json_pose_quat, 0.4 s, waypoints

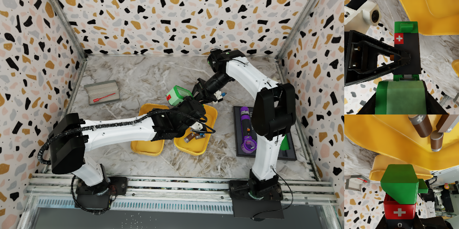R 316 -57 162, -27 66 -70, -95 -32 6, 27. L 284 -27 201, 85 -18 -50, -27 66 -70, 57. Camera -136 0 842, 50 3 -87, 3 -100 -2
{"right": {"position": [0.316, -0.057, 0.162], "rotation": [0.205, -0.743, 0.546, 0.329], "gripper": 0.027}, "left": {"position": [0.284, -0.027, 0.201], "rotation": [0.420, -0.311, 0.808, -0.272], "gripper": 0.057}}

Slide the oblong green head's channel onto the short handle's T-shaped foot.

{"right": {"position": [0.319, -0.056, 0.162], "rotation": [0.204, -0.743, 0.546, 0.329], "gripper": 0.013}, "left": {"position": [0.275, -0.024, 0.200], "rotation": [0.416, -0.311, 0.813, -0.264], "gripper": 0.070}}
